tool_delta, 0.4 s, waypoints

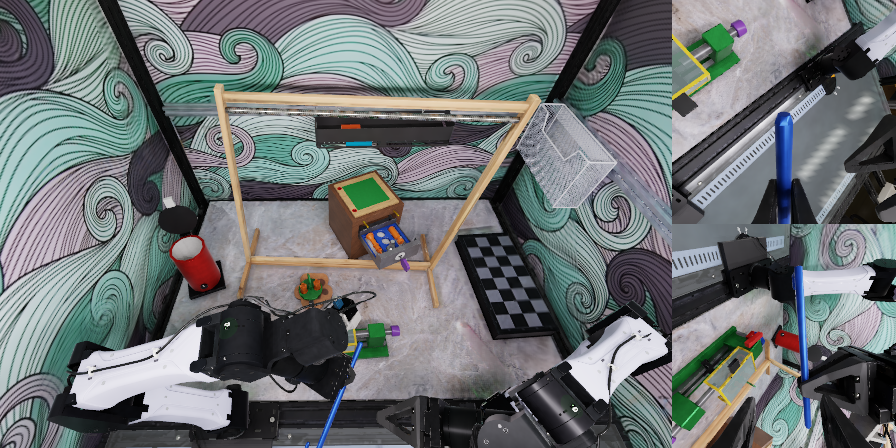R 86 592 89, -88 43 17, -45 -89 -4, 43. L 18 594 156, 58 82 4, 71 -47 -52, 9. Camera 888, 0 76 65, 100 0 0

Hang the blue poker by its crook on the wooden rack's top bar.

R496509522493494495501 L494507509494494503491
